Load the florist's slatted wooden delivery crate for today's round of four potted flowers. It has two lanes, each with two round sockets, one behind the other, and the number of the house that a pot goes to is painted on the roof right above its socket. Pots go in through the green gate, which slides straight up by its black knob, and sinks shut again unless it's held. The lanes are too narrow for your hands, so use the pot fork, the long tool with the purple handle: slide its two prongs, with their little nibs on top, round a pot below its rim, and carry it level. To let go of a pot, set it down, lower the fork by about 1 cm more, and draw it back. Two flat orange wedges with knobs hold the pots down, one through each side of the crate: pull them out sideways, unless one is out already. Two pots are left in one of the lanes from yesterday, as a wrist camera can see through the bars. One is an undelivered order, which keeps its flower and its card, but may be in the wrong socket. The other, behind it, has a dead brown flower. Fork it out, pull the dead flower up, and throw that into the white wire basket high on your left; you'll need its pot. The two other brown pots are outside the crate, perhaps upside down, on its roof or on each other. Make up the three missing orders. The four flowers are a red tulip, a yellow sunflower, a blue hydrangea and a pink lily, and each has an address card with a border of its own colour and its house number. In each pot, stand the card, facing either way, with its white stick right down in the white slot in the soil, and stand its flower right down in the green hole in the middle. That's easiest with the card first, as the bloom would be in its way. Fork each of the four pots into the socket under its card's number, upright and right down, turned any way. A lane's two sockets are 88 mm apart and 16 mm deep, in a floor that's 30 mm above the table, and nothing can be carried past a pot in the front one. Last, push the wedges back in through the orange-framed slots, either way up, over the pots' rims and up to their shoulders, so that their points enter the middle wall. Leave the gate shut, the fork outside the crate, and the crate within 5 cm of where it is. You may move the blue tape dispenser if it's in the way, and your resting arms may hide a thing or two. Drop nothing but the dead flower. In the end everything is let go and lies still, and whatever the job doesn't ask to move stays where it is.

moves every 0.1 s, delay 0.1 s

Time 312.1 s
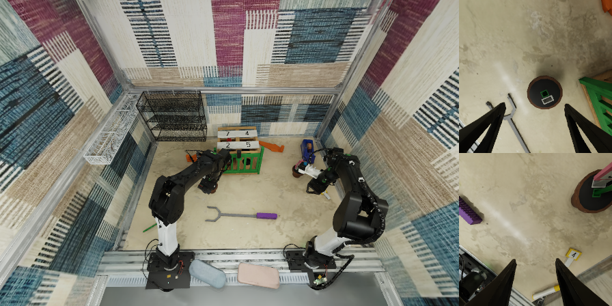C550 R599697357481598508573509568062 L469701362477597510548502588085

R529504504492511492500 L481487469495515500500
R531506505492512491500 L482486471495516499494
R535507507492514490500 L481487469494518499494
R539508509492515489500 L478489465494518499500
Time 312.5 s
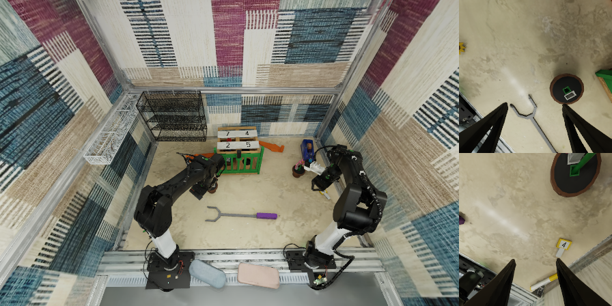C550 R608699360489599504581507559062 L462698352476597509560507580079

R541513511493515489500 L479487465494519498494
R540516513493514489500 L481488467494520497494
R539517515494513490500 L482491468493520498500
R532524509494511492500 L481492465492523498494
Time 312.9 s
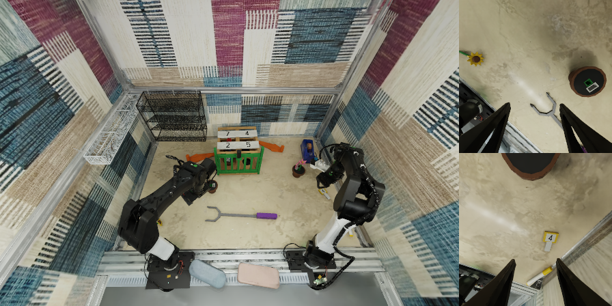C550 R619704365497600498588503547062 L454695343478597510572509569074

R525529502494509494500 L479492461492526498494
R516522497495506495500 L478491460491529498491
R510515496496504497500 L479491460491530498493
R506508495497502498500 L481493463491531498491
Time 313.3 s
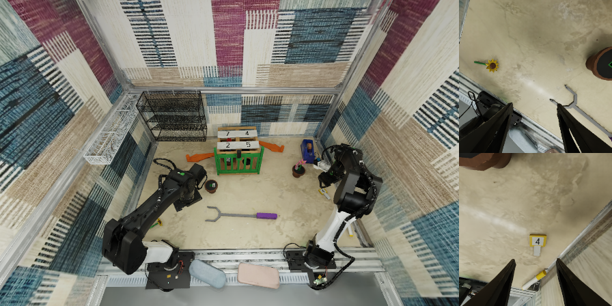C550 R625710367502600495591500542062 L447692333481598509586512550063

R504506495497502498500 L482496464490531498494
R504506494497502499500 L484498466490531498491
R503506494497502499500 L486498468491532497494
R503505494497501499500 L488500471491532497491
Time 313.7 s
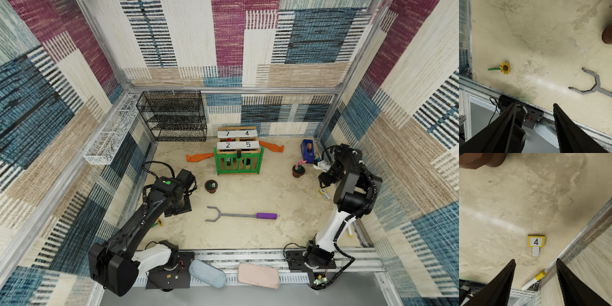C550 R625710366503600495591500541062 L440690323483598507596515525052

R502504496 L488500473491532497494
R501502498 L490501477491533497492
L491502479492533497494
L492504483493533497494
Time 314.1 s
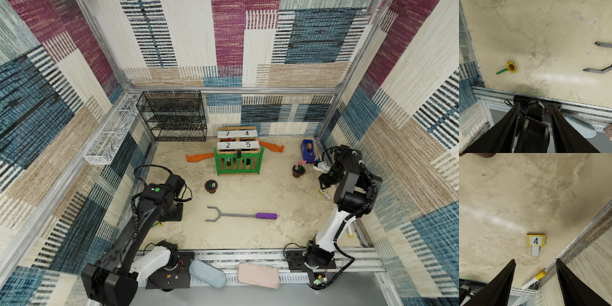C550 R626711366503600493591500541062 L434690317485599504599515498042

L492505485493533496500
L492506489493533496500
L492506492494534496500
L492507496494534496500
